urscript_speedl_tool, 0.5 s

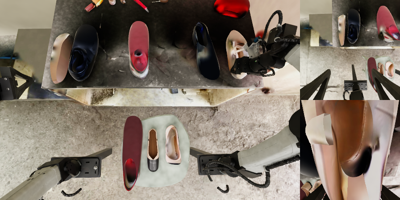R 423 586 279, -2 98 17, 100 3 -6, 69. L -350 324 126, 0 89 46, 100 0 0, 93. Camera 638, 1 97 23, 100 -1 0

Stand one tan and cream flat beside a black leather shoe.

speedl(in_tool([-0.014, 0.001, 0.055, 0.00, -0.03, -0.02]), a=5) # right
rq_move(147) # right
speedl(in_tool([-0.001, 0.000, 0.001, 0.00, 0.00, 0.00]), a=5) # left
rq_move(1) # left
